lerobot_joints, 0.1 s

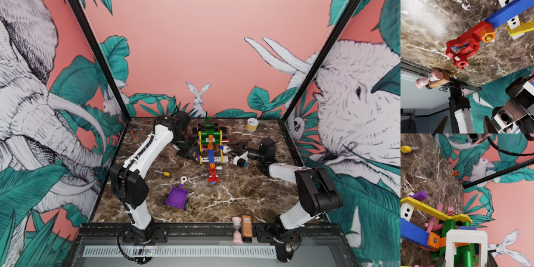R joints 11 93 39 43 -59 -76, 351 -89 189, 33 94 -9, 41 -5 91, 32. L joints -25 101 102 -84 35 -82, 269 70 231, -15 -57 -81, 82 -52 22, 31. Camera -118 71 880, 63 -2 -77, 0 -100 2
{"right_j1.pos": 11.2, "right_j2.pos": 92.8, "right_j3.pos": 39.4, "right_j4.pos": 42.8, "right_j5.pos": -59.4, "right_j6.pos": -76.2, "right_grip.pos": 35, "left_j1.pos": -25.3, "left_j2.pos": 100.8, "left_j3.pos": 102.4, "left_j4.pos": -83.5, "left_j5.pos": 35.0, "left_j6.pos": -81.6, "left_grip.pos": 34}

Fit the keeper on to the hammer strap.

{"right_j1.pos": 15.9, "right_j2.pos": 91.0, "right_j3.pos": 36.0, "right_j4.pos": 50.8, "right_j5.pos": -61.2, "right_j6.pos": -84.7, "right_grip.pos": 0, "left_j1.pos": -25.3, "left_j2.pos": 100.8, "left_j3.pos": 102.4, "left_j4.pos": -83.5, "left_j5.pos": 35.0, "left_j6.pos": -81.6, "left_grip.pos": 33}
